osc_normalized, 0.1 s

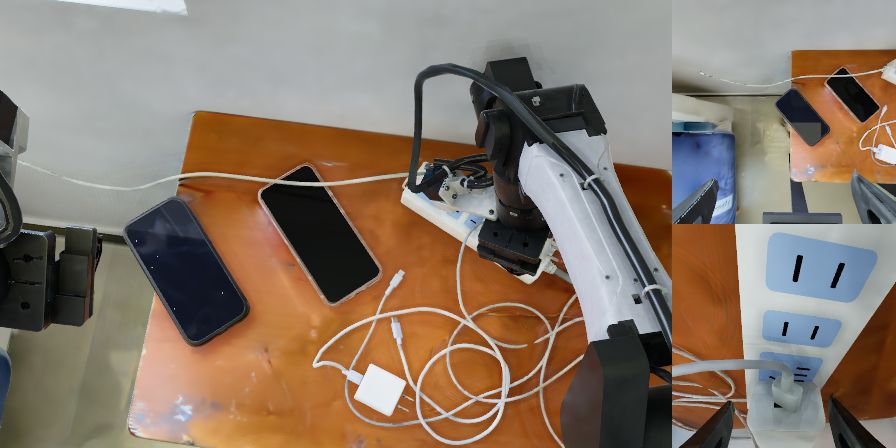R 406 -147 50, -10 -25 -96, 95 -31 -2, 65. L 275 279 323, 48 3 -88, 0 -100 -3, 92. Camera 165 35 846, 28 4 -96, 13 -99 0

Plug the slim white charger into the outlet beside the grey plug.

[0.000, -0.007, 0.000, -0.002, -0.012, -0.001, 0.45, 0.000, 0.000, 0.000, 0.000, 0.000, 0.000, -0.12]
